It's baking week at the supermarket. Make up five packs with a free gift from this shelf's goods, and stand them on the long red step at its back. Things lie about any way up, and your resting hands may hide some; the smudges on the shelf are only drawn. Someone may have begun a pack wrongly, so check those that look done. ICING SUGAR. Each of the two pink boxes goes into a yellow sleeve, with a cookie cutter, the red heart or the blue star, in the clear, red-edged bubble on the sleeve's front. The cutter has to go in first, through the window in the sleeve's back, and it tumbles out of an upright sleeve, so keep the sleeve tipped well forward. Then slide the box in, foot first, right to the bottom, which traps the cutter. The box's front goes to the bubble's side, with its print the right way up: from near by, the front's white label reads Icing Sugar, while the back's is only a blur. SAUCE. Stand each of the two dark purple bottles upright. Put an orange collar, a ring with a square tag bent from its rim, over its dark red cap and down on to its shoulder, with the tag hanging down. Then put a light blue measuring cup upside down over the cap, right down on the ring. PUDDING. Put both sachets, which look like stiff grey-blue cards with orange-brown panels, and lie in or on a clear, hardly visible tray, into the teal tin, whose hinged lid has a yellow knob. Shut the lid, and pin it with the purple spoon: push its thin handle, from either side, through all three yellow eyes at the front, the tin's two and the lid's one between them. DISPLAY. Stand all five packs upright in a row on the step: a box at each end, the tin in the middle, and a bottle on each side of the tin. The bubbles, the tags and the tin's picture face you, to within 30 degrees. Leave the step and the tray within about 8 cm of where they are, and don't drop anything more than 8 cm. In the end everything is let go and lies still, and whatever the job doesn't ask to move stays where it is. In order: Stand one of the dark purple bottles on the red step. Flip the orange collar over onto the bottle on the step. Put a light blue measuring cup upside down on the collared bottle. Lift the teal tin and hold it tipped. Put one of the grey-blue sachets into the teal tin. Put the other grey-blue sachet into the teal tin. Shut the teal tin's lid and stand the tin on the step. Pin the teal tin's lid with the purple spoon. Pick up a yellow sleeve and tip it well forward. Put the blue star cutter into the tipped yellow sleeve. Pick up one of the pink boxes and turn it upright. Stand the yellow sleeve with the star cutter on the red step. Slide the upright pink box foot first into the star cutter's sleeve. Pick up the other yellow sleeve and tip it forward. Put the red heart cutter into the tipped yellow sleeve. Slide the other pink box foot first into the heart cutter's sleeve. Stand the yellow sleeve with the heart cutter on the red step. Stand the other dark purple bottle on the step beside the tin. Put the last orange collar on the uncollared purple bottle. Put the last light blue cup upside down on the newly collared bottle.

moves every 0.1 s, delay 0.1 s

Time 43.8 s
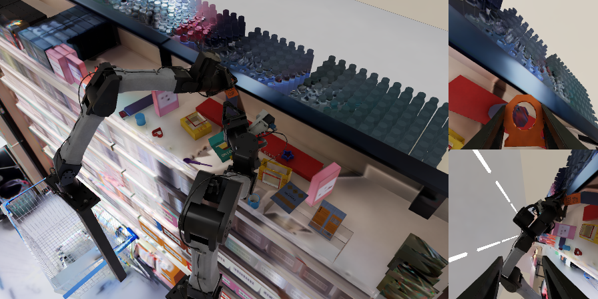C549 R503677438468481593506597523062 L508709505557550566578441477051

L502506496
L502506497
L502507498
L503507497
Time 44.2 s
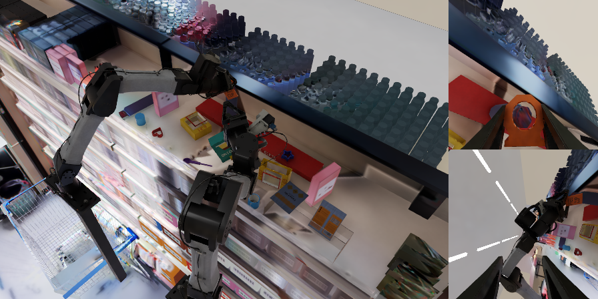C549 R503677438468481593506597523062 L508710505556549566578442477051

L504506496499500500490
L505504495
L507502494
L507500494
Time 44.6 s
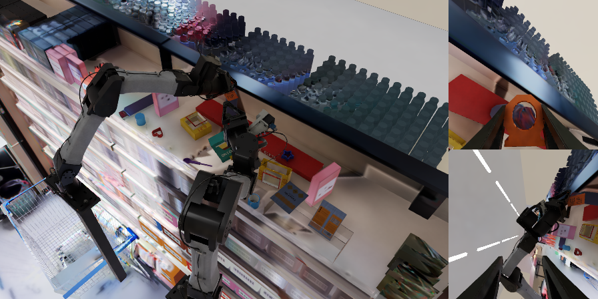C549 R503677438468481593506597523062 L508712505556550566579442477051

L507499494
L506496494
L506495495
L506495495
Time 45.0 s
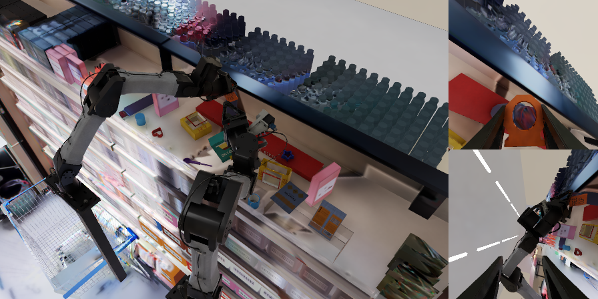C549 R503677438468481593506597523062 L508713504555550566579443478051

L506495494
L506495495
L504495497
L502495500
L501495502
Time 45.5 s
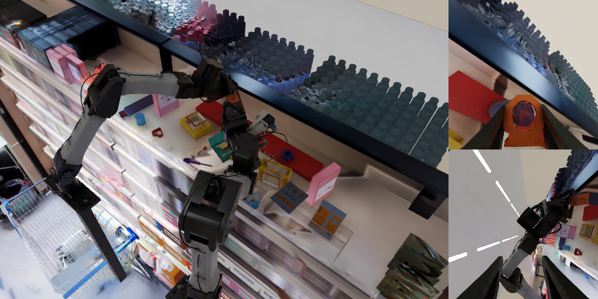C549 R503677438468481593506597523062 L509713503556550566578442478051

L501495502
L501496501
L500497501
hold
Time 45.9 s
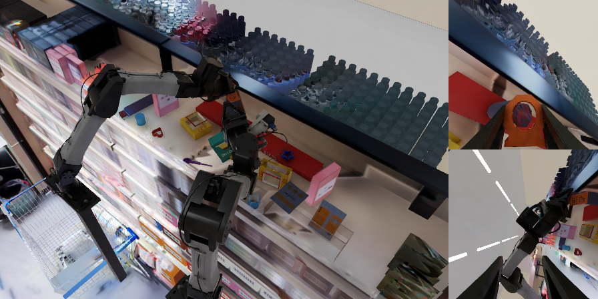C549 R503677438468481593506597523062 L509712503556549566578441477051

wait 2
L500501500504503504490
L501502500507506508490
L501503499512510513490
L502505499515512517490
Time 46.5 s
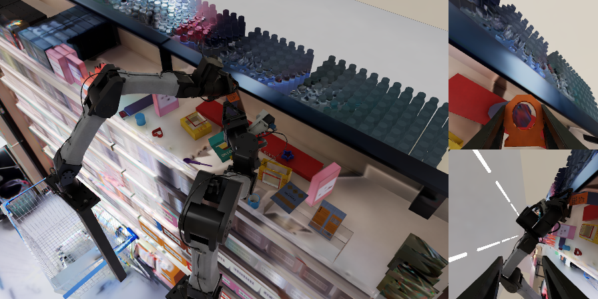C549 R503677438468481593506597523062 L509712503557549566580448470051

L502506499517514519490
L503508498517514519490
L502507498517514519490
L502508497516514519490
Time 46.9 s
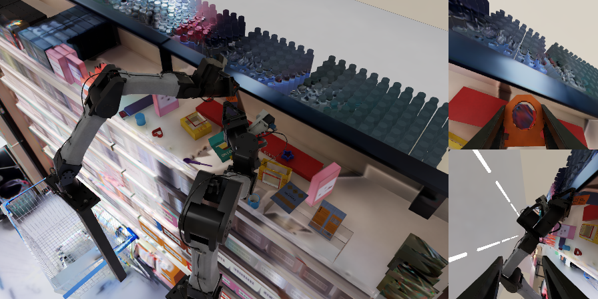C549 R503677438468481593506597523062 L510712503557548566582467453051

L501510496516514520490
L501511497517514520490
L501511496516514520490
L500514496515513520490
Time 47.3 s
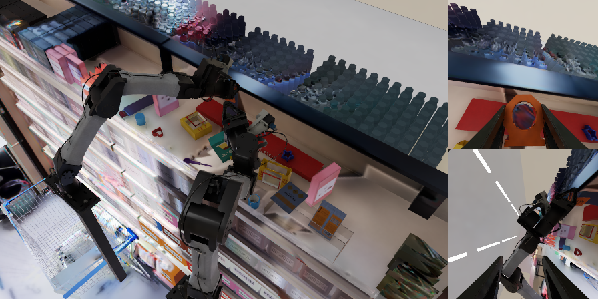C549 R503677438468481593506597523062 L510712504558547567580485441051

L498516498510509515490
L496518500506505510490
L495517501503503506490
L494519501501501505490
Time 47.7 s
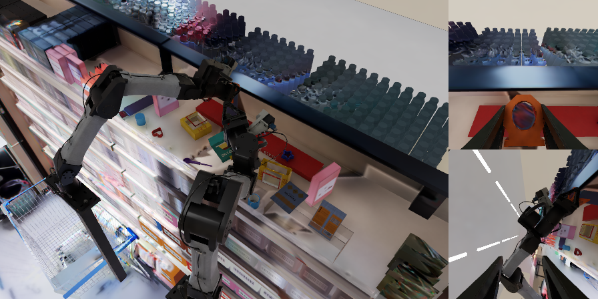C549 R503677438468481593506597523062 L511713504558546567576497435051

L494521500500501505490
L495521499500501504490
L495520498500501504490
L495520498500501505490
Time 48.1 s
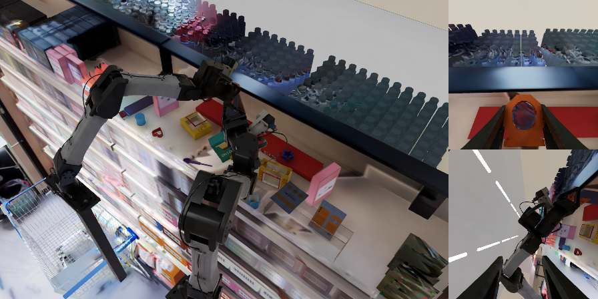C549 R503677438468481593506597523062 L511713504559546567576497435051

L494520498499501505490
L495519498499501505490
L496515498499501504490
L498508499
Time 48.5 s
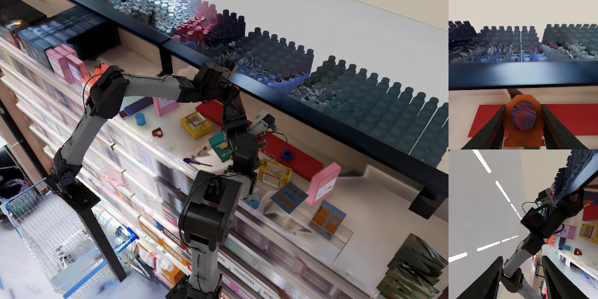C549 R503677438468481593506597523062 L510718503557548566576500435051

L499503500
L499500500
hold
hold
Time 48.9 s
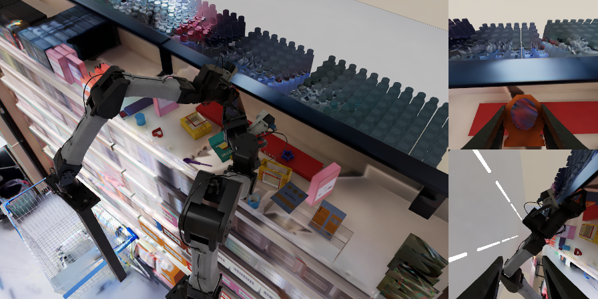C549 R503677438468481593506597523062 L510718503557549566575501434051

hold
hold
L500499500500500499514
L500499500500500499514
L499499500500500500512
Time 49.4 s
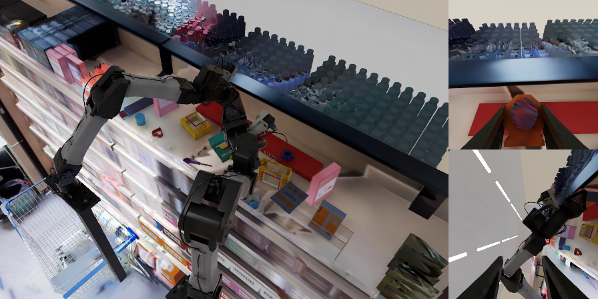C549 R503677438468481593506597523062 L510719503557549566575501434063

L500497501
L500496501
L500496501
L500496501
L500496500
L500496500
L501496500
L501496500
L501496500
L501496500
L501496500
L501496500
L501496500
L501496500
L501496500
L501496500
R500499499500500498500 L500497499
R499498498501500497500 L499497498
R501505493496500491500 L496490492
R503512489492500487500 L493483486
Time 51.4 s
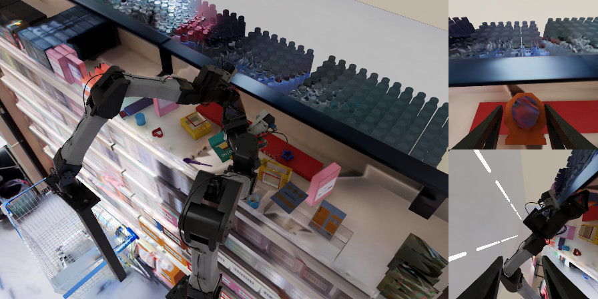C549 R504682438468487594509598516062 L509719503557549566575501434064

R505512484490500483500 L486473480
R504504481492499480500 L479464476
R501496485497498482500 L484470478
R503497486496498481500 L488479482
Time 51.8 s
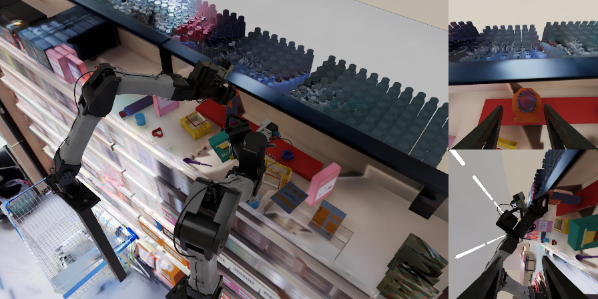C549 R507689434467506594519598500062 L505709498558548566575500434064

R505503487492498481500 L488491485
R509503486490499479500 L489504489498498503500
R512496488493498477500 L492506492499498502500
R513495489493498476500 L495503494
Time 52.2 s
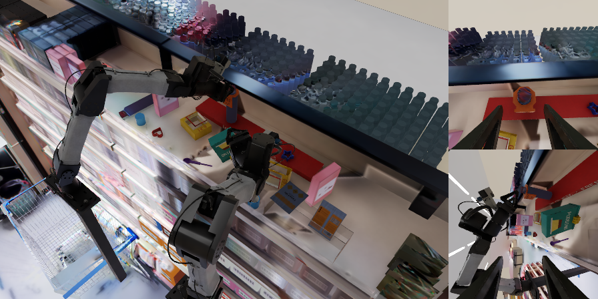C549 R508702428466532589529593477062 L503706496558549565574501433064

R516498490491499475500 L495503494
R516501490490500475500 L495501494
R518502490490500475500 L495501494
R519504490489500476500 L497500496
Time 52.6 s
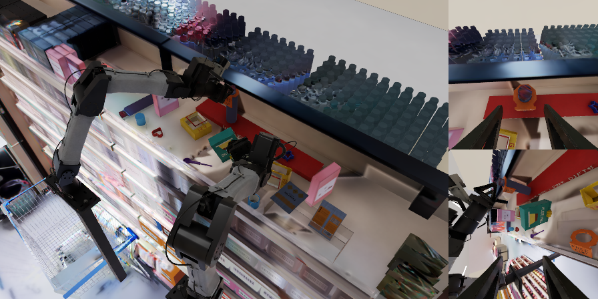C549 R510710423471555579544580460062 L503707495557550565575501434064

R518507490487499476500 L498498498
R519509491486499477500 L499498500
R519514491484499477500
R519518490483500478500
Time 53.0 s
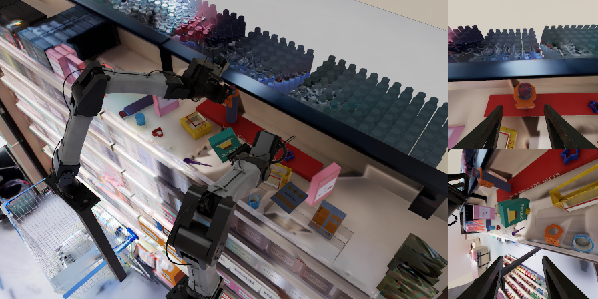C549 R515718416484576563559559445062 L502707495557549566576501435064

R517519489482499479500
R516518489482499479500
R516518490482499479500
R517518489481500479500
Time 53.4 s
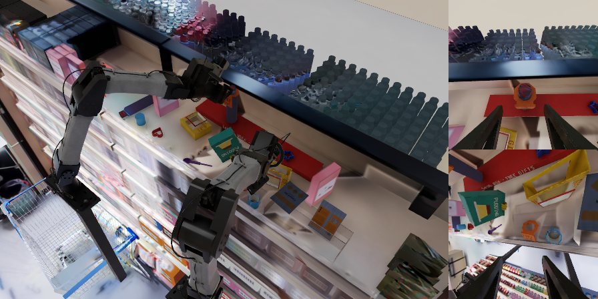C549 R518728410496589545568535436062 L502707495557549566576501435064

R518518488481500479500
R517517488481500480500
R516516488482499481500
R513507494488499485500
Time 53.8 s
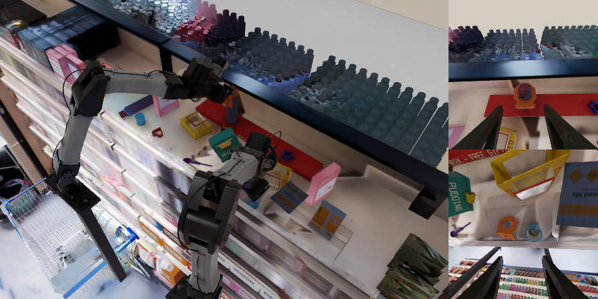C549 R521736404508596526572512432062 L502707495557549566576501435064

R511506500493499489500
R509505504496500491500
R506508505497499493500
R504507506498499495500
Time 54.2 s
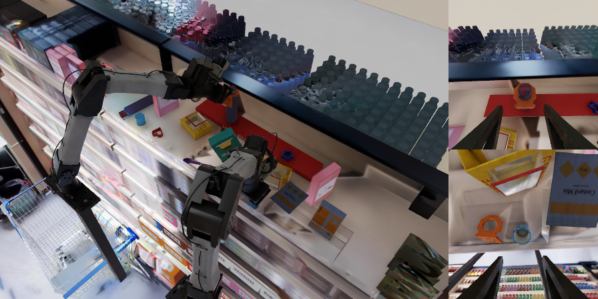C549 R524741403515597518573501431062 L502707495557549566576501435064

R502503504498499496500
R501503504499499497500
R502503506500500497500
R502505507501500497500
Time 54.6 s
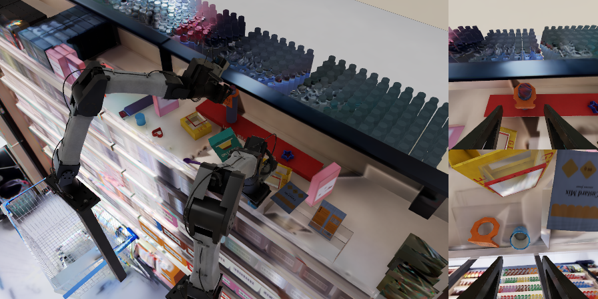C549 R525742403516597517573500431062 L502707495557549566576501435064

R502506506
R502507504
R501506501
R500504499
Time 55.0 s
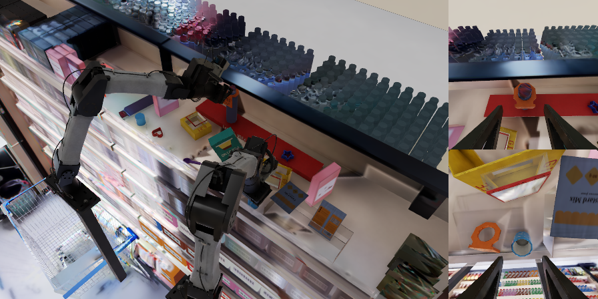C549 R525744405517597519573501431062 L502707495557549566576501435064

R500502499
hold
hold
R499506500
R498512502499499499500
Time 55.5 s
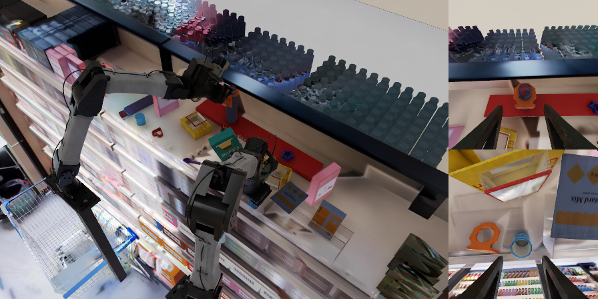C549 R526745405518597519573500431062 L502707495557549566576501435064

R497511501
R498511500
R499509501
R500509502
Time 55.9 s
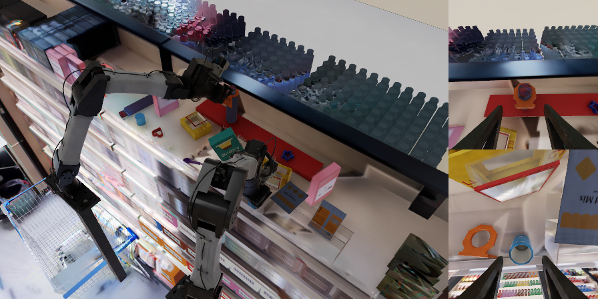C549 R526749406518597519573500432062 L502707495557549566576501435064

R500510500
R500508501
R500508501
R501508502
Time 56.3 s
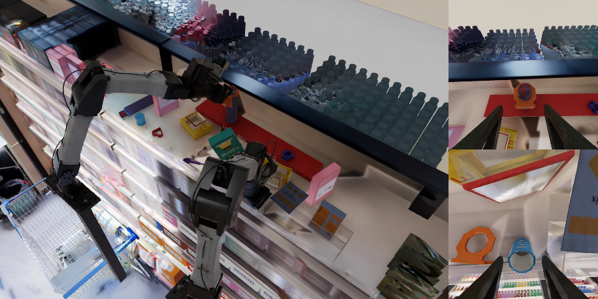C549 R526751406518597518573500432062 L502707495557549566576501435064

R501506501
R500503500
hold
hold
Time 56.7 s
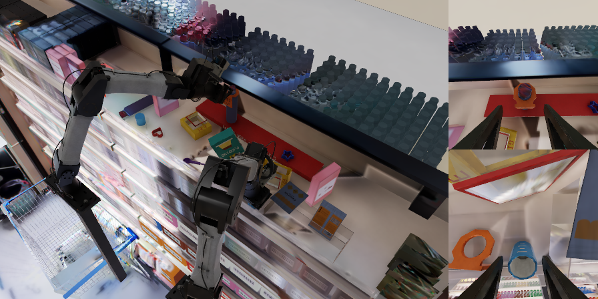C549 R526752407518597518574499432061 L502707495557549566576501435064

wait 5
R500500500500501499495
R500500500500501499495
R500500500500501500491
R500500500500500500491
R499500500501500500491
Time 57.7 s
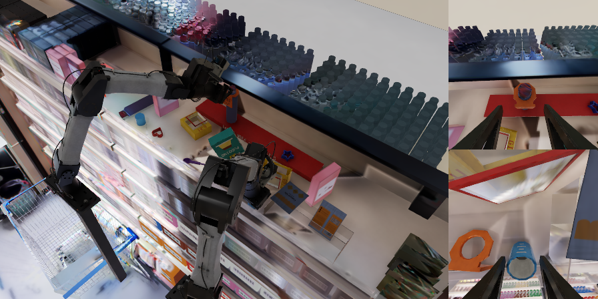C549 R526753406518597518573499432050 L502707495557549566576501435064

R500499500501500500491
R499499500500500500491
R500498501501500500491
R500498501501500500491
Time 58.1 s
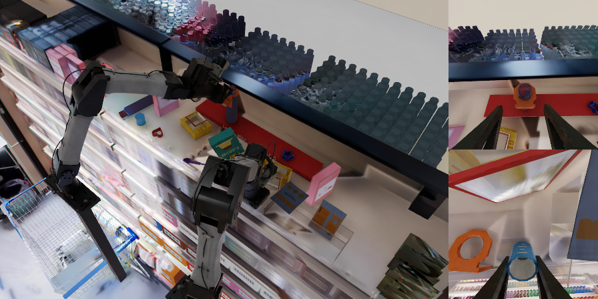C549 R526753406518597518573499432038 L502707495557549566576501435064

R500498501501500500491
R500498501501500500495
R500498501501500500495
R500498501501500500495
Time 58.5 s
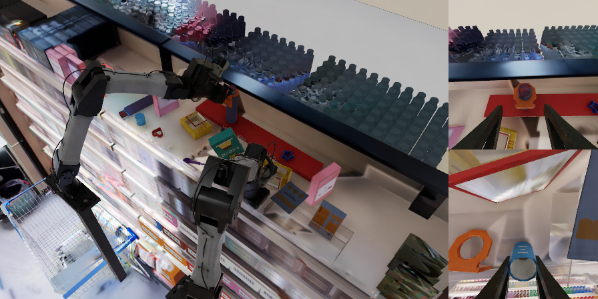C549 R526753406518597518573499432038 L502707495557549566576501435064

R500499501500500500506
hold
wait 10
R501486502 L500497499494501498500
R502474502501500499500 L500493498488502495500
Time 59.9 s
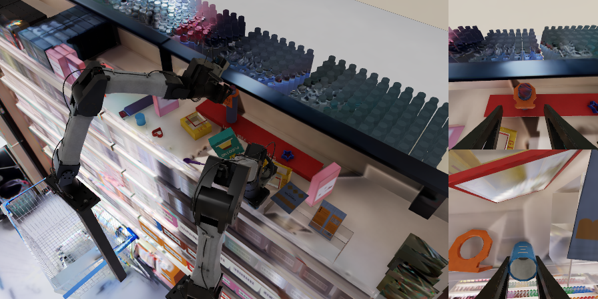C549 R526752405517597515573498432038 L502709494556552564575500434064

R502460505503500498500 L500489496482504493500
R503448508505500498500 L503477497480504489500
R504454510506500498500 L503472501484502489500
R502457515509500498500 L502472500483502489500
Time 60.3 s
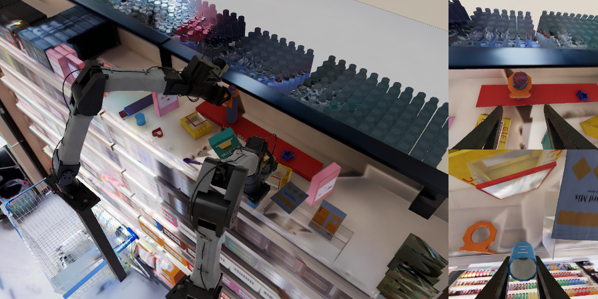C549 R526741406517597516574498432038 L501709491559562551573485433064

R499459516509499499500 L501475496480503490500
R498459525513499499500 L500475496478504490500
R498458536519498499500 L501475497479504489500
R497465535519498499500 L502478498482503490500
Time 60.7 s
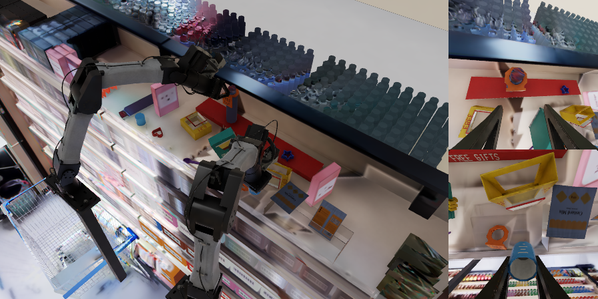C549 R526731413519594527574504433038 L499705489564568535570467436064

R496466536520498500500 L502482496481503492500
R495465537521497500500 L501484495480504493500
R496467533519498500500 L503488498483503494500
R495465534521497499500 L502494499481503495500
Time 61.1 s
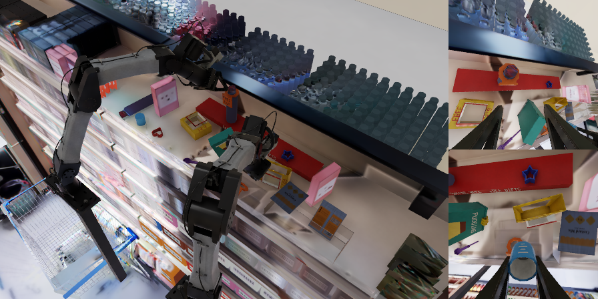C549 R526725424520588544576515436038 L498699487569569521565453441064

R494464537523497499500 L501500498478504496500
R494470527518497500500 L502503500482503496500
R491473525517497500500 L502501499480503496500
R490473530520497500500 L500499496477504496500
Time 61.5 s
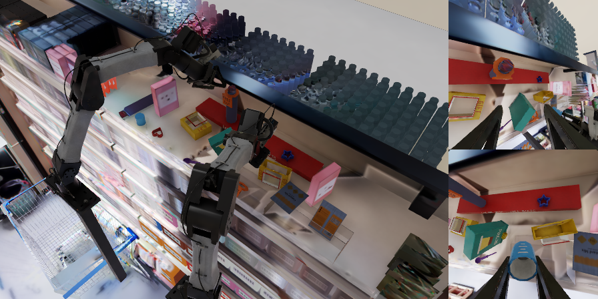C549 R526716435522575562577526442038 L497698485571570505563441449064

R487473534523496499500 L500497496474505495500
R485480530522496500500 L499496497473505494500
R484487526521496500500 L500496496473505494500
R484491525520496501500 L500495494472505493500
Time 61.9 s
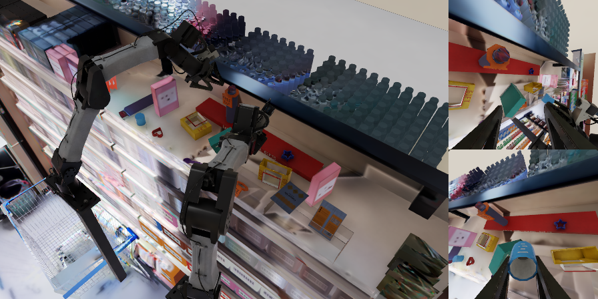C549 R522704448522551583581539455038 L495696483573566485559427464064

R483497524519496501500 L500494493472506493500
R483503525518496501500 L498494493471506494500
R481513524516496501500 L498494494471505494494
R480518523515496501500 L498494494472505493494
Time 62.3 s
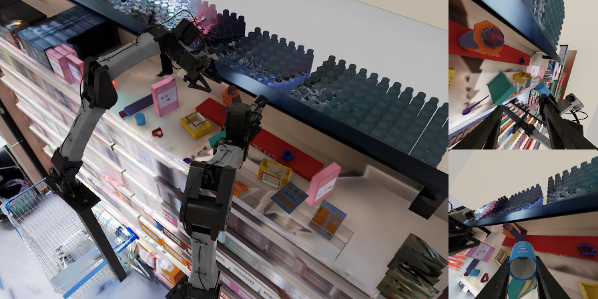C549 R518697457520526594583547469038 L494694480574558467555419480062

R480518521515496500500 L499497493473504495500
R481518520515497500500 L500499492474503497500
R487521512508498500500 L501501496481502498500
R489522509506499500500 L507504496487501498500
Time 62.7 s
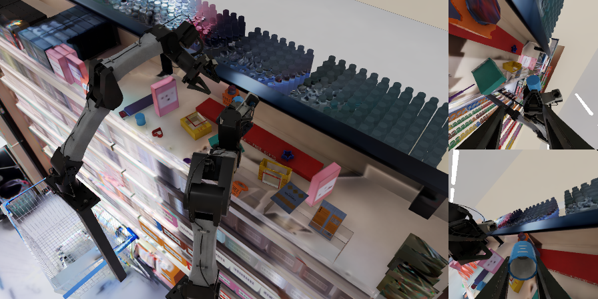C549 R511697465515503599585551485038 L494692477574546452552415499059

R492516507507500500500 L510506496493500498500
R492515508507500500500 L511510494494500500500
R492517507505500500500 L507510491494500503500
R495514506503500500500 L507500490497501501500
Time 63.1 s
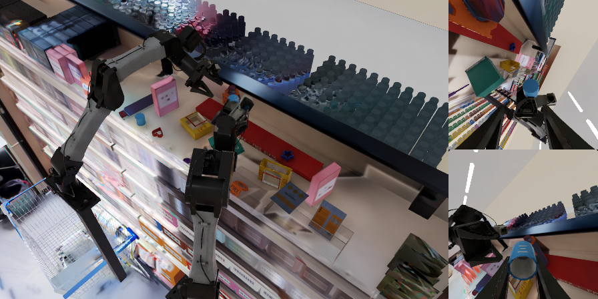C549 R508698467514493599585551491038 L497696477575544451552415502059

R496508505504500500500 L504499494
R496503505506500499500 L502499498499500499500
R495501506508500499500 L501499501
R494501507508500499500 L500499500
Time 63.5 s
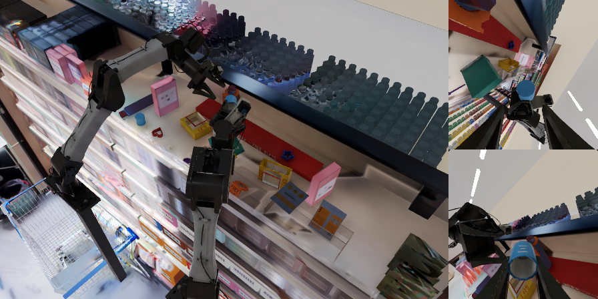C549 R506698468513486598586551495038 L498697476575544450552414502059

R496502506506500499500 L500494499500500499500
R499502505 L500494500
R501502503 L500494500
R501501503 L500494500
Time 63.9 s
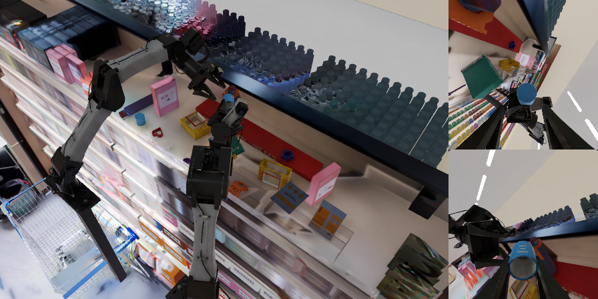C549 R505698469513482598586551498038 L498697476575544450552415502059

R501502502 L500494500
R501502502 L500494500
R501503502 L500494500
R501502501 L500494500
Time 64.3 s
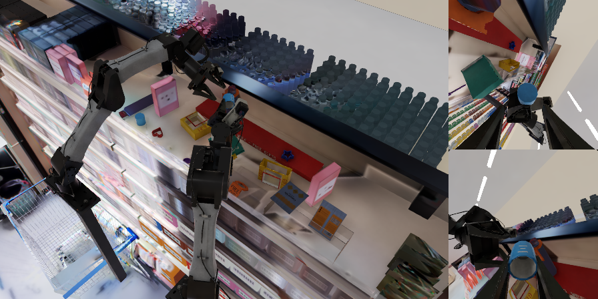C549 R505698469513481597586551498038 L498697476575544450552415502059

L500494500
L500495500
L499497499
hold
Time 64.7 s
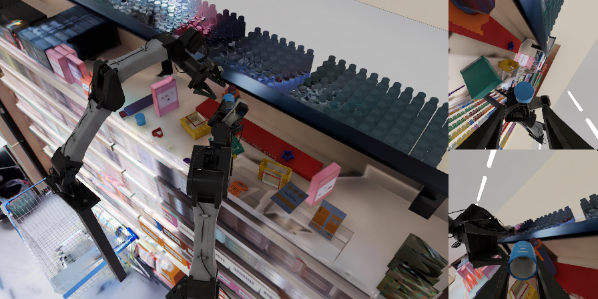C549 R505698469513481597586551498038 L498696476575544451551414501059

hold
hold
hold
hold
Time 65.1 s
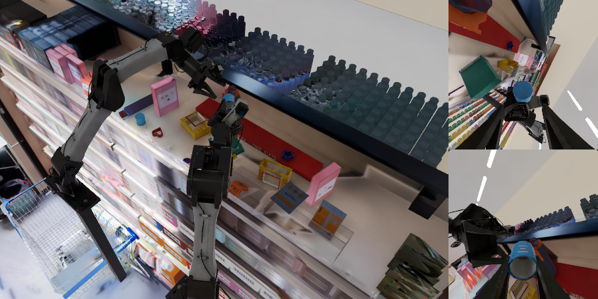C549 R505698469513481597586551498038 L498695476575543450550414501059

L499503500
L500504500
L500504500
L500504501
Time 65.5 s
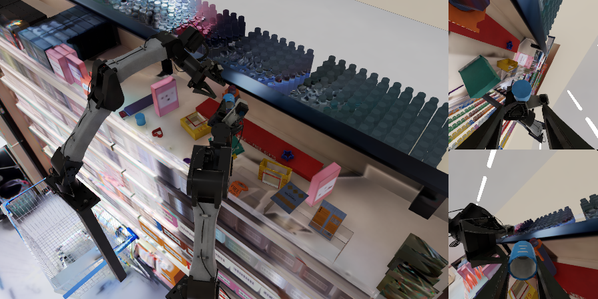C549 R505698469513481597586551498038 L498695475575543450550414501059

L500503501
L500502501
L504505497499500501500
L508508493498500502500
L513511490
L515510487
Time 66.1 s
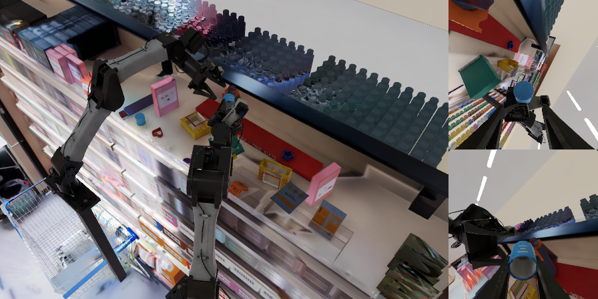C549 R505698469513481597586551498038 L500696474575543450551414503059

L513509489
L510507492
L509504496
L508505497
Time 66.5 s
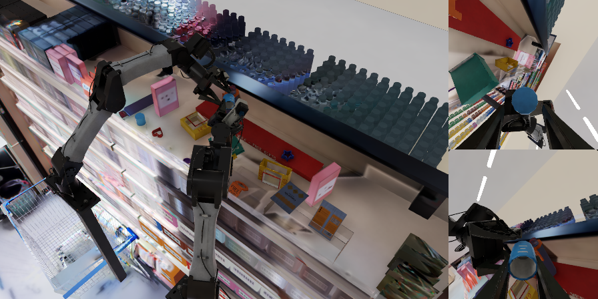C549 R505698469513481597586551498038 L503698471574542448551414504059

L508505496
L507505497
L507504498503499500500
L508505498504499500500
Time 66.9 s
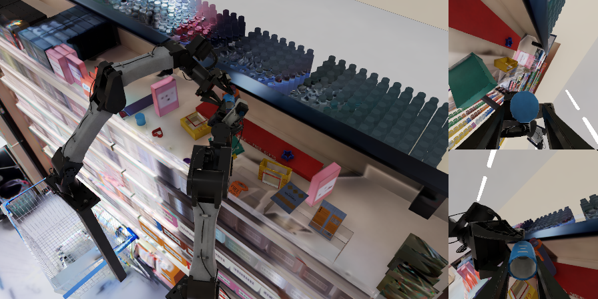C549 R505698469513481597586551498038 L505699470574542448551414504059

L506505499503499500500
L504503499
L503501500
L502500500
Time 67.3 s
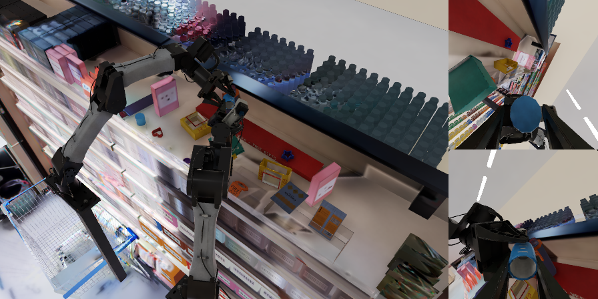C549 R505698469513481597586551498038 L506701469574542448551414503059

L502498501
L502499501
L502498500
L502498500
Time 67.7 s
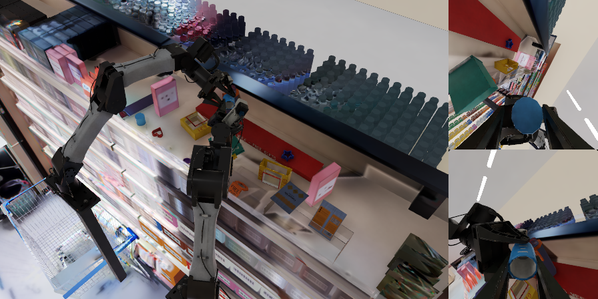C549 R505698469513481597586551498038 L507701469575543449551414503059

L501498500
hold
hold
hold
